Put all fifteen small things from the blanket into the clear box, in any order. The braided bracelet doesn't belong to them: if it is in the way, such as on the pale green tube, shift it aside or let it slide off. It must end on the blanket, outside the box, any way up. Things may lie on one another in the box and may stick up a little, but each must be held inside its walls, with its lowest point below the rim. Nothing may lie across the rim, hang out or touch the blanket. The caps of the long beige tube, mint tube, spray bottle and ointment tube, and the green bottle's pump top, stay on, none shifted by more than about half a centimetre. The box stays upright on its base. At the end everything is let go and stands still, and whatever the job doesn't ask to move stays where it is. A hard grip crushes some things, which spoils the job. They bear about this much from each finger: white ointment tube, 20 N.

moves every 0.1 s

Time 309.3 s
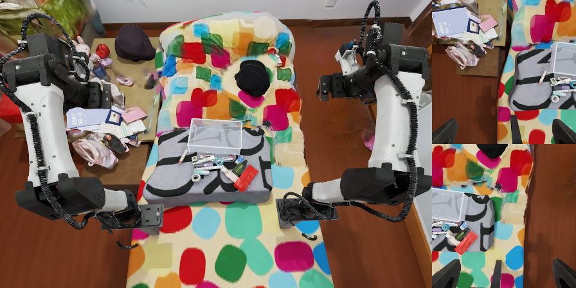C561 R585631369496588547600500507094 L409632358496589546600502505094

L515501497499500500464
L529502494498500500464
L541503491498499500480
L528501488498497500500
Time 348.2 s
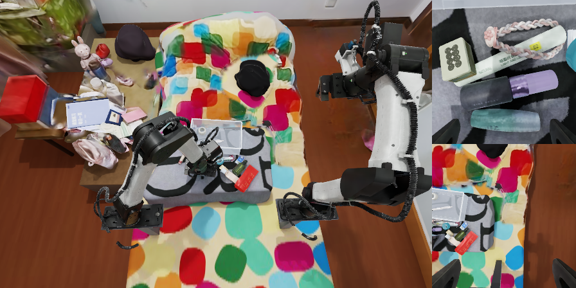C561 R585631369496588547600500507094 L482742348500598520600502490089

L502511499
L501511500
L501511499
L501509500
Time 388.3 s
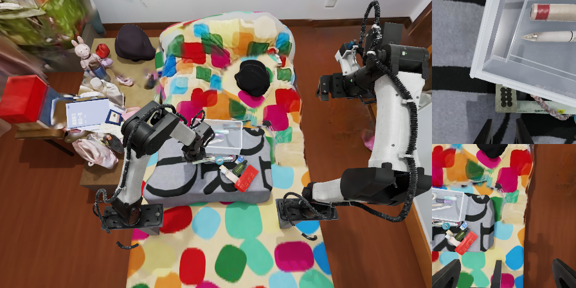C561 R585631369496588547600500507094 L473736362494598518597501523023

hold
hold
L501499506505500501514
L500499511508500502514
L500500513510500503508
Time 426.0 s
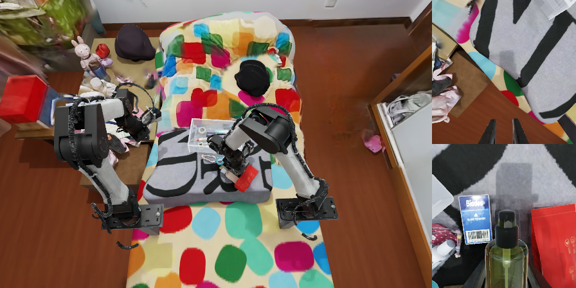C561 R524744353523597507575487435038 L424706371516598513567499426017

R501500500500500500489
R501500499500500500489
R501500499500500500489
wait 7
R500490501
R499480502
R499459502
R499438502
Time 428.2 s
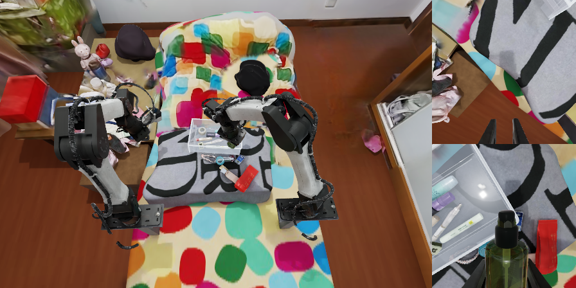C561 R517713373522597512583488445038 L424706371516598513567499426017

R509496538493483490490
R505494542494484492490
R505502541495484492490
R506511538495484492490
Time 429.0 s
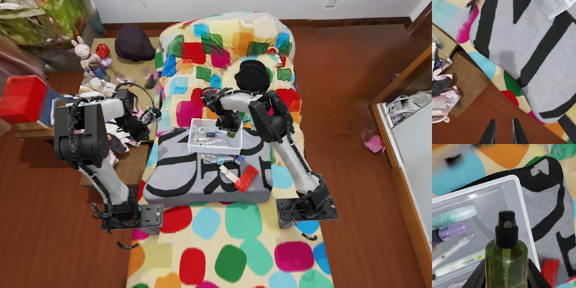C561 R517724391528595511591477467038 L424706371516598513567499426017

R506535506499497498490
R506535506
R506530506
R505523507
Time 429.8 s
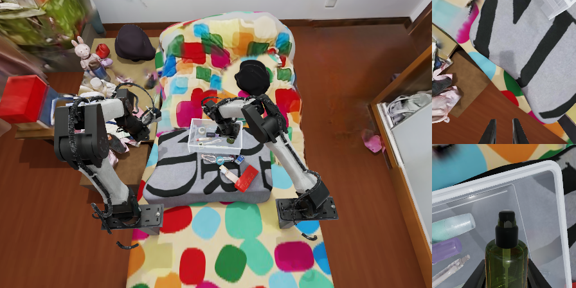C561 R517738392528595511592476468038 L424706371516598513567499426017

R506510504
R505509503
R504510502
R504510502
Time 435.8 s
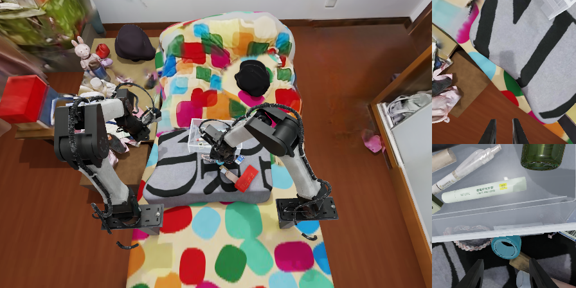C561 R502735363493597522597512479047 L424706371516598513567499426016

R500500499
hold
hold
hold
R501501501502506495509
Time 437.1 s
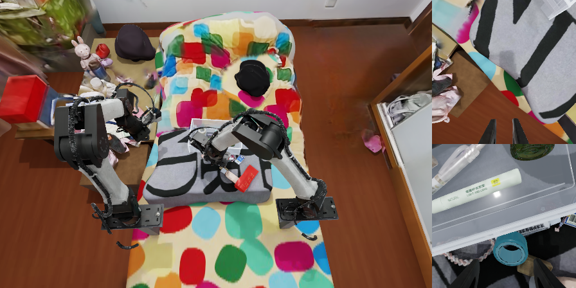C561 R500740362509596526593501463056 L424706371516598513567499426016

R505497506503502496500
R504495507503501496500
R504495506503501496500
R504495506503501496500
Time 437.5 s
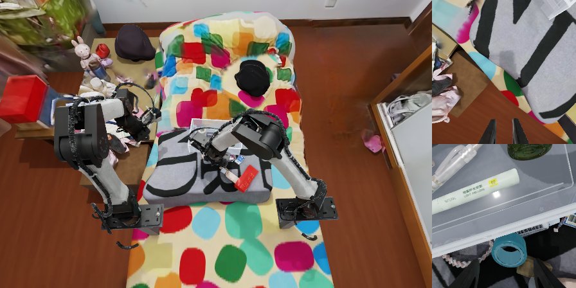C561 R500740362509596526593501462056 L424706371516598513567499426016

R504495507503501496500
R504496505502501497500
R504497503
R504499501
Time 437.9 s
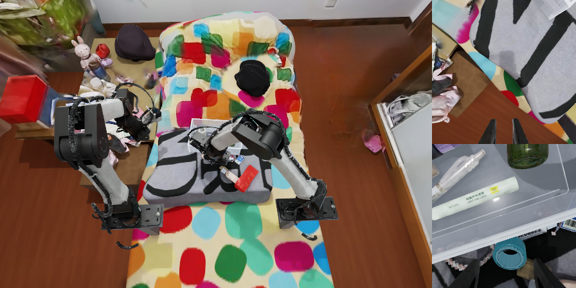C561 R501739363512595528592500462056 L424706371516598513567499426016

R502499501
R501500501
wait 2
R500505500
R500508500
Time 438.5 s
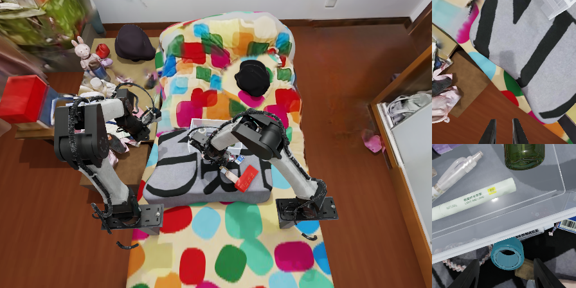C561 R502739363513595528592498462056 L424706371516598513567499426016

R499511500
R498511501
R496508502
R493507503502499503500
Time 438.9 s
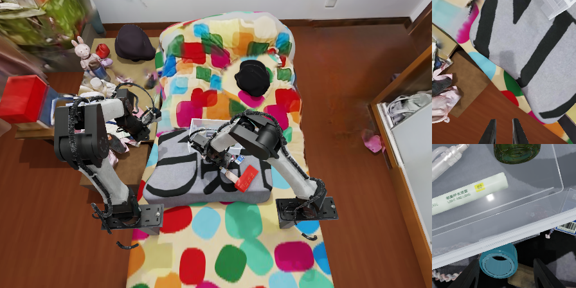C561 R503742362516595526592495462056 L424706371516598513567499426016

R492507504502499504500
R492506504502499504500
R493504504502500504500
R493501504502499504500
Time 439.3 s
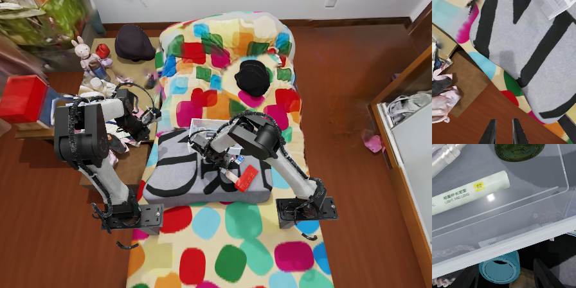C561 R503744362515595526592496462056 L424706371516598513567499426016

R493501504502499503500
R494501503501500503500
R494501503501500503500
R495500503
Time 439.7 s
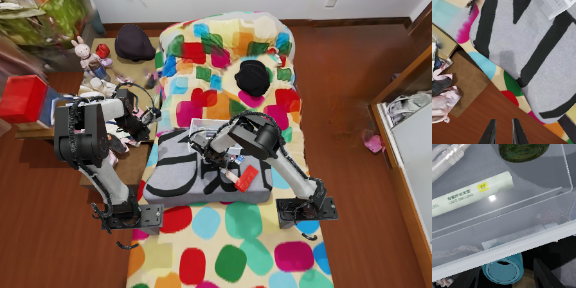C561 R502744363514595527592498462056 L424706371516598513567499426016

R496500502
R498500501
hold
hold
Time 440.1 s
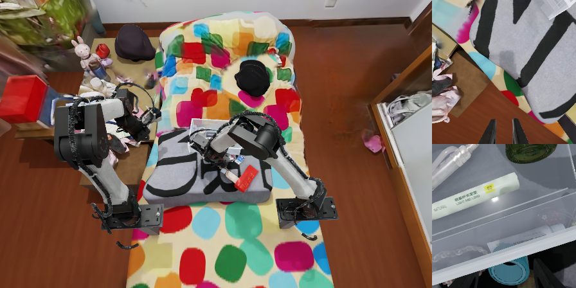C561 R501744364512595528592499461056 L424706371516598513567499426016

hold
hold
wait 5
R500501499500499500470
R500501498500499500470
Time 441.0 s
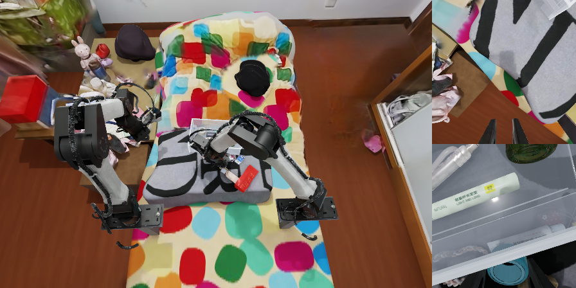C561 R501744364512595528592500461040 L424706371516598513567499426016

R500501499500500500484
R501501499500500500488
R501501499500500500488
R501501499500500500488
hold
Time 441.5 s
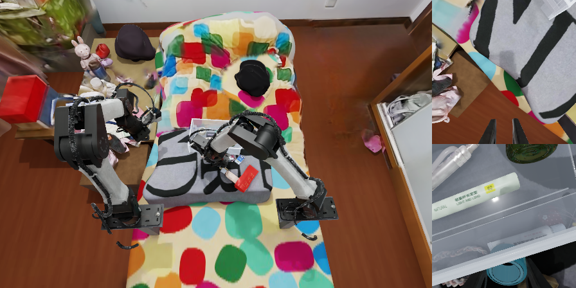C561 R501744364512595528592500461039 L424706371516598513567499426016

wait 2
R500490500
R499481502
R499459502
R499438501
R497419502500499500490
R496411503
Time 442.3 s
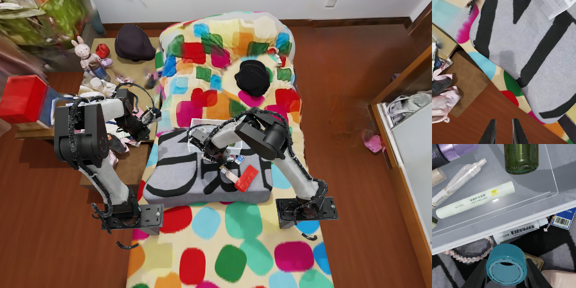C561 R501731364512595528592500461039 L424706371516598513567499426016

R495428515499496502490
R494445527498493502490
R496461533497491502490
R497472539497490502490
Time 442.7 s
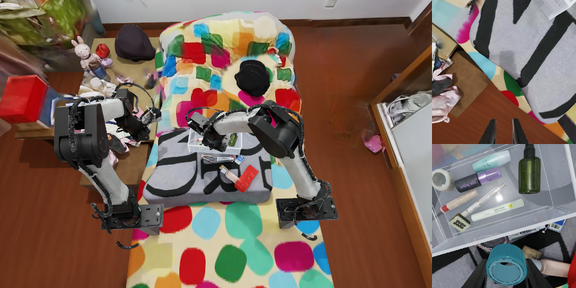C561 R499718372508596529594503465039 L424706371516598513567499426016

R493480541497489502490
R490487541497488503490
R490498541496488502490
R493505539495487501490
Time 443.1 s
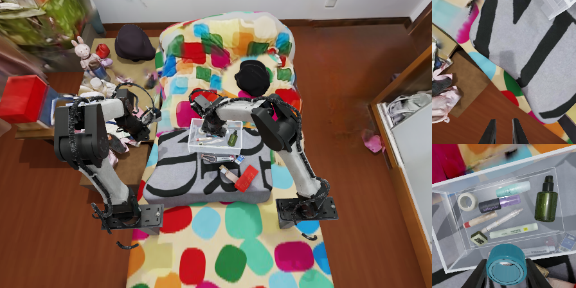C561 R496715386501596528596507473039 L424706371516598513567499426016

R492507539495487501490
R491511537495487502490
R491515536496487503490
R492518532496488503490
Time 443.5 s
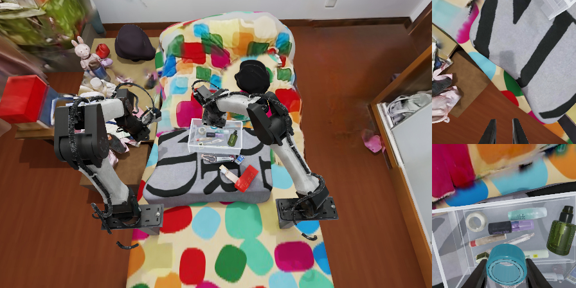C561 R494721399496597525598509482039 L424706371516598513567499426016

R494522521496489503490
R495522512496491503490
R495518507497492503490
R492514508499494504490
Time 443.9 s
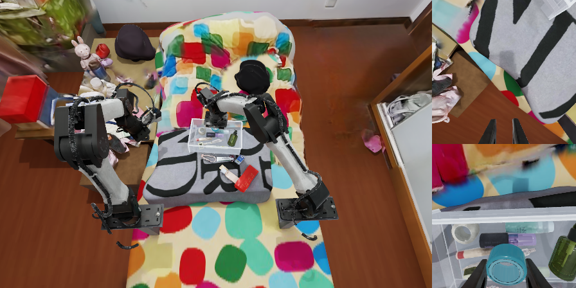C561 R495731401495598519599507489039 L424706371516598513567499426016

R490508511501495505490
R490504514503497505490
R490502515503497505490
R490498514503498505490
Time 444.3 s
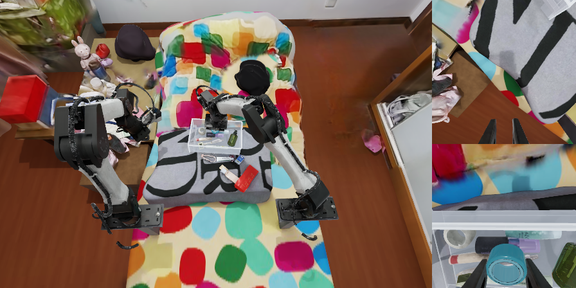C561 R495735401494598518599507492039 L424706371516598513567499426016

R490499512503498505490
R489499511503499505490
R489501510503499504490
R490503508502499504490
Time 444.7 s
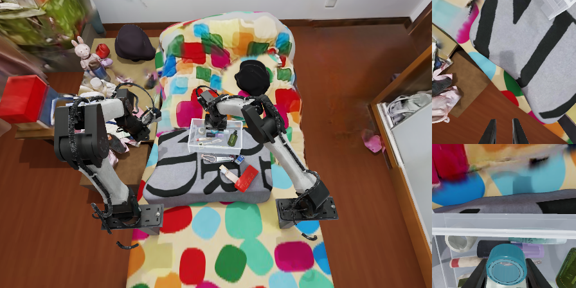C561 R494736401493598518599508493038 L424706371516598513567499426016

R491501507502499503490
R490497508502499504490
R490494508502499504490
R490494508502499504490
R490494508502499504490
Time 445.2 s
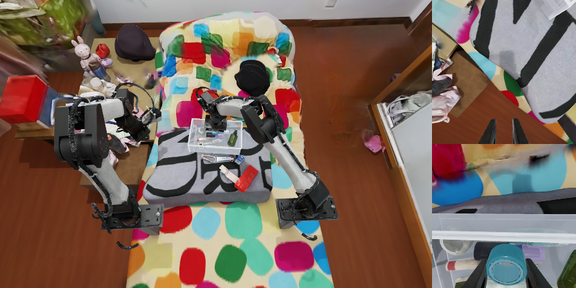C561 R494737401493598518599508493038 L424706371516598513567499426016

R490494509502499504490
R491495508502499503490
R494497505
R498499502
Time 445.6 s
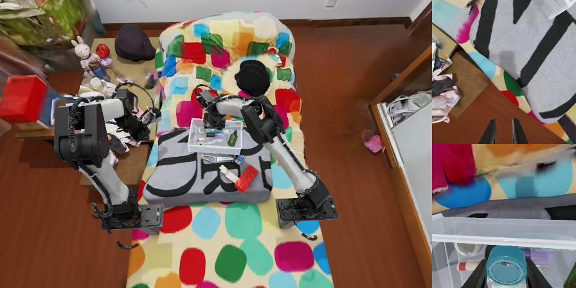C561 R492736403490598520599511493038 L424706371516598513567499426016

hold
hold
hold
hold
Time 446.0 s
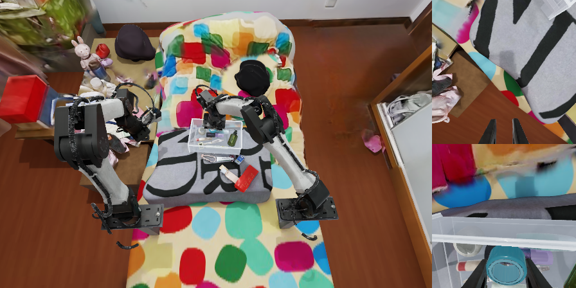C561 R492736403490598520599511494038 L424706371516598513567499426016

hold
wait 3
R501500500500501500514
R500499500500501500509
R499490501500501500506
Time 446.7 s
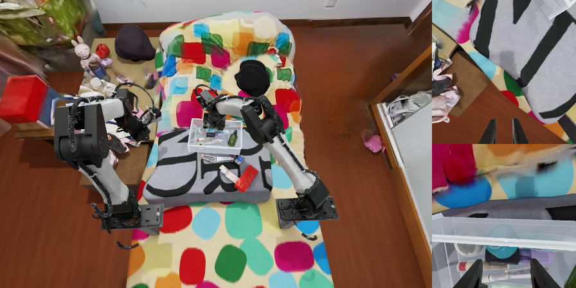C561 R492736403490598520599511494048 L424706371516598513567499426016

R498480503
R502464499501496499500
R506452493501492498500
R518451481502486497500
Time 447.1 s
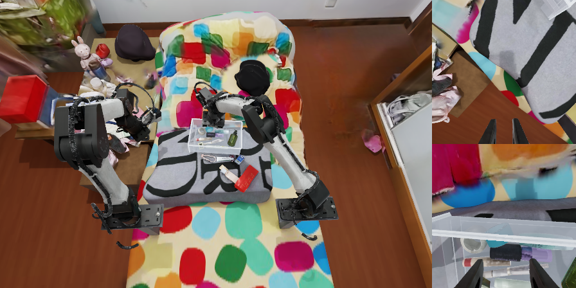C561 R492732403490597520599511498047 L424706371516598513567499426016

R524447474505480497500
R518455481505484499500
R514463485508482502500
R515472483509480503500
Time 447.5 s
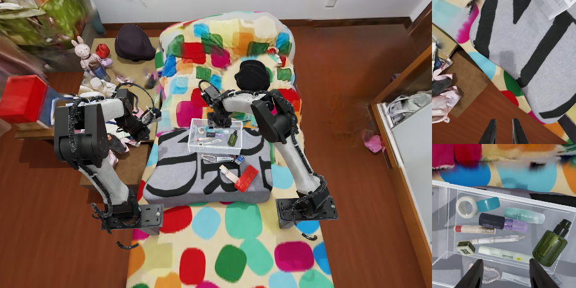C561 R499723395490598519599507515047 L424706371516598513567499426016

R516480482507483502500
R514476484508482503500
R513473486511479506500
R512475488509483505500
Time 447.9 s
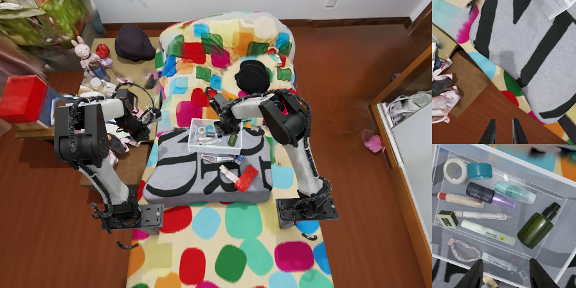C561 R507722385489598519594504532047 L424706371516598513567499426016

R514476486510482505500
R513477486511480506500
R512481485509483505500
R514481484509481505500
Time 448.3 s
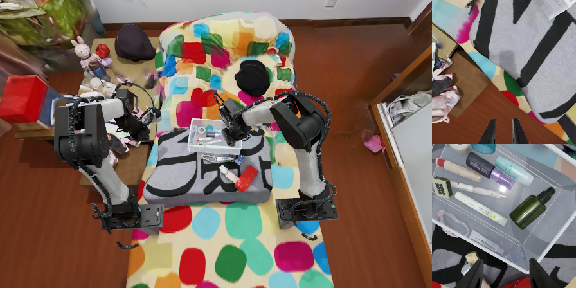C561 R513720378485597521588503548047 L424706371516598513567499426016

R513481484510479507500
R512483485508483506500
R514483483509482506500
R513484482510479507500
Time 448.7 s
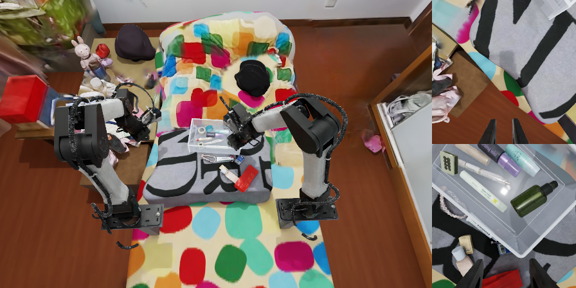C561 R519719372479595522578503563047 L424706371516598513567499426016

R512485484508483506500
R513489483508481507500
R512493482509478508500
R511510483508482507500
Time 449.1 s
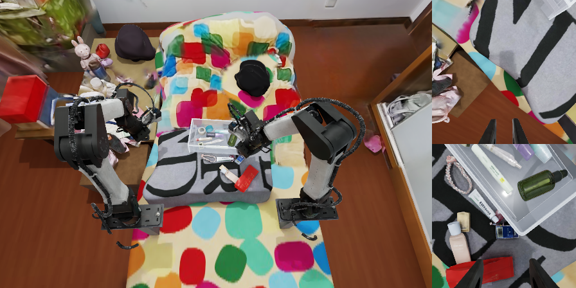C561 R526720364473594520566502575047 L424706371516598513567499426016

R503521491507487506500
R493525502507492507500
R493520503505495506500
R495518501504497505500
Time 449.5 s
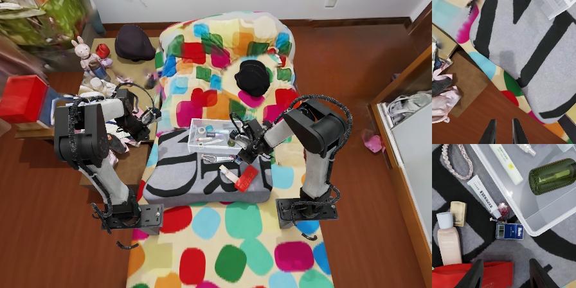C561 R527729362470593521559501580047 L424706371516598513567499426016

R494514502504498505500
R495515500503499504500
R498514497502499503500
R498511497502499503500
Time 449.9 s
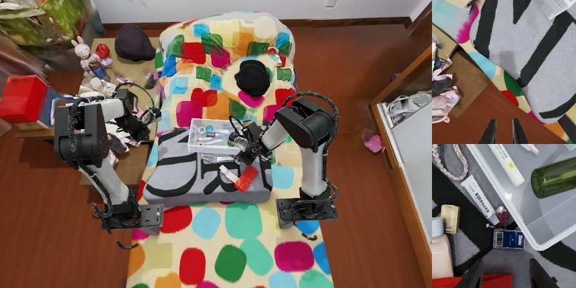C561 R526734363469592522559500581047 L424706371516598513567499426016

R497508497502499503500
R498507496501499503500
R498507495501499503500
R499507495
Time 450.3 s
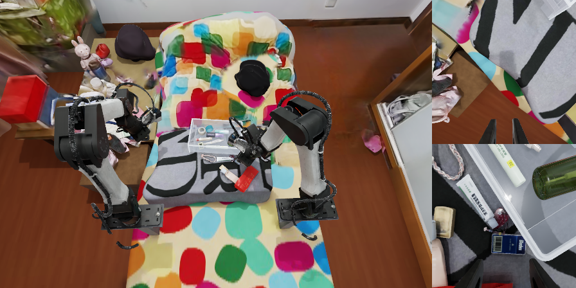C561 R525737364468592523559500581047 L424706371516598513567499426016

R498507494
R499504494
R499501494
R500498495
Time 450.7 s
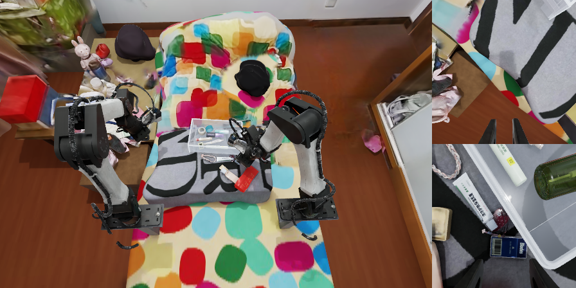C561 R525739364468592524559500581047 L424706371516598513567499426016

R500498494
R500499493
R499498494
R499497498
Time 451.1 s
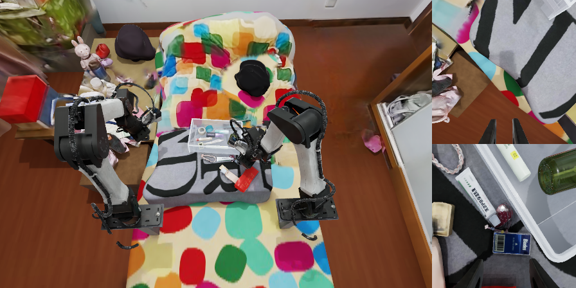C561 R526739362467592523559501581047 L424706371516598513567499426016

R498497500
R498497501
R498497501
R499497501
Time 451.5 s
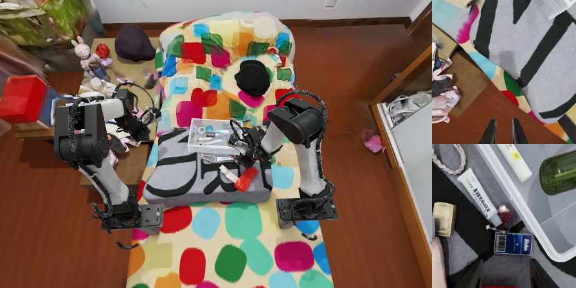C561 R526739362466591523559501581047 L424706371516598513567499426016

R499497501
R499497501
R499497502
R499497501
R499498501
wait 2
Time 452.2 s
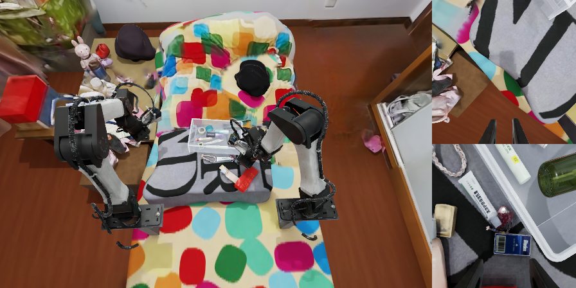C561 R525739363466591523559501581047 L424706371516598513567499426016

hold
R499503503500502499518
R498505506500503499518
R497507508500504500510
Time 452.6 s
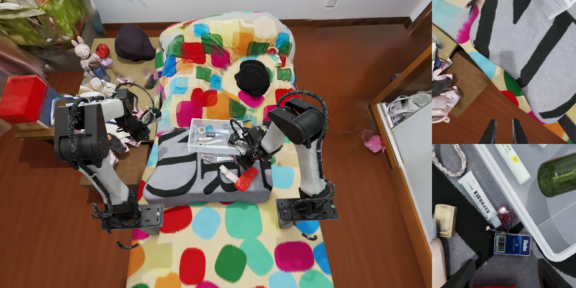C561 R525739363466591524559501581064 L424706371516598513567499426016

R496508510500505499500
R496510511500505499500
R498513511499506498500
R500515508499505498500
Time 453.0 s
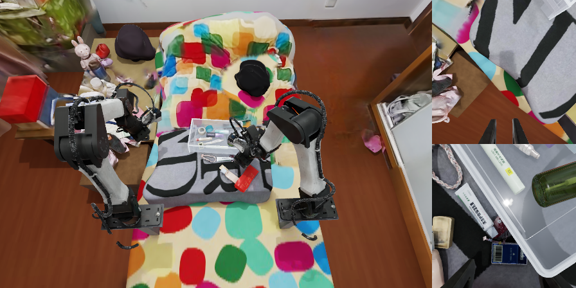C561 R523739366465590525561502579065 L424706371516598513567499426016

R501514506499505497500
R502512504499504497500
R502510504500503498500
R502510504500502497500
